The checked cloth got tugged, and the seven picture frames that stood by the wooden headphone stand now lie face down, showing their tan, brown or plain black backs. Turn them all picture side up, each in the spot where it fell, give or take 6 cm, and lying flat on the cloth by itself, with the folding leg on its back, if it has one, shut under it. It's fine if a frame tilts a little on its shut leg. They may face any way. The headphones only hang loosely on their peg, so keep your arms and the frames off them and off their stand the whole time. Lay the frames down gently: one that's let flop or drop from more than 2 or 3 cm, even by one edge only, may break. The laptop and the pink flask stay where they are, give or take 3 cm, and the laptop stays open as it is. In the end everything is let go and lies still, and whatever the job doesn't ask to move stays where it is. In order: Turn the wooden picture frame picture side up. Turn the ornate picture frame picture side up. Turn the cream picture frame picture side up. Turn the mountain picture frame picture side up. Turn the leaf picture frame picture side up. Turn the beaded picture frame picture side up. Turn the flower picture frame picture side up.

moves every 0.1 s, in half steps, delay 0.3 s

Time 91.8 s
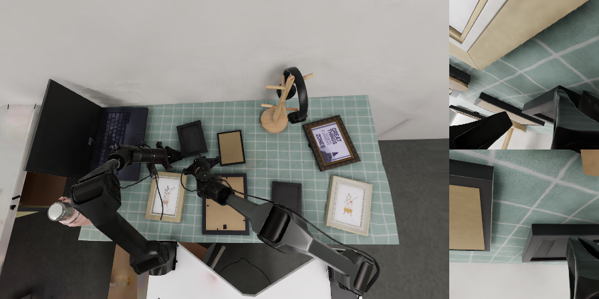C573 R456713305477577559406499466000 L435717311567573514453527584027

L536466570501502496522
L538484563499504496521
L536494558499504496511
L527494537
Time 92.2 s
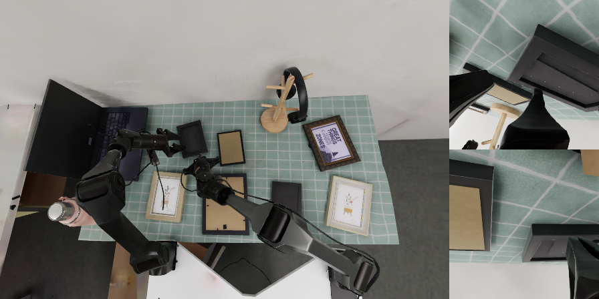C573 R456713305477577559406499466000 L438709323567572516452526584066

L523492530501504497521
L522492529501504497521
L522492529501504497510
L521490525
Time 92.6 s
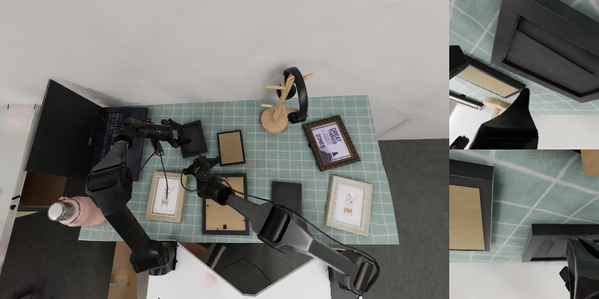C573 R456713305477577559406499466000 L442710331568572515453527584086

L520490521
L517490520
L516490518
L516490518
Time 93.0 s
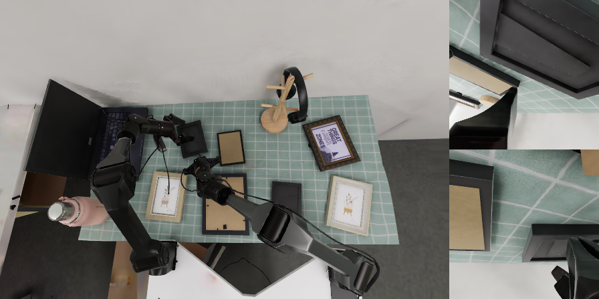C573 R456713305477577559406499466000 L444711335568572515453527584096

L516490516
L514490510
L513488506
L511488503
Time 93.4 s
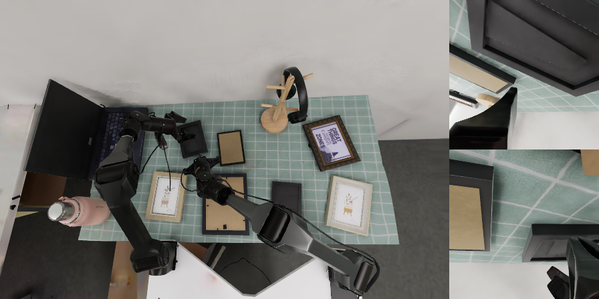C573 R456713305477577559406499466000 L445711338568572515453527584096

L511488503
L509488503
L509488503
L509490501
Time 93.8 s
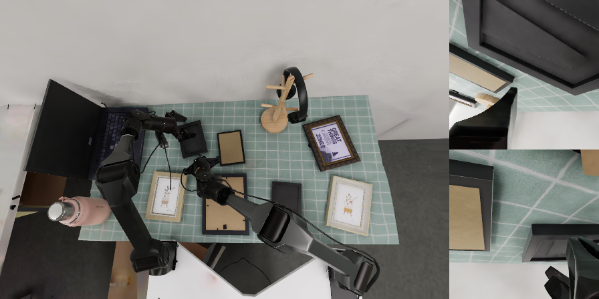C573 R456713305477577559406499466000 L445711338568572515453527584096

L506496500
hold
hold
hold
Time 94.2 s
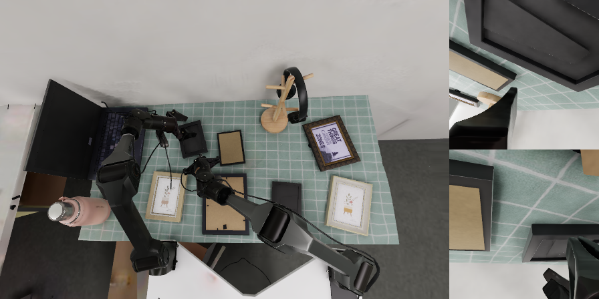C573 R456713305477577559406499466000 L447710338569571514454527585096

hold
R494502506497508505500 L511502509500504500500
R489506512493518511500 L525504519500508500500
R491518511492516509500 L523518511500506500500
R497530509495512504500 L516532499
R501538508498506501500 L505540490
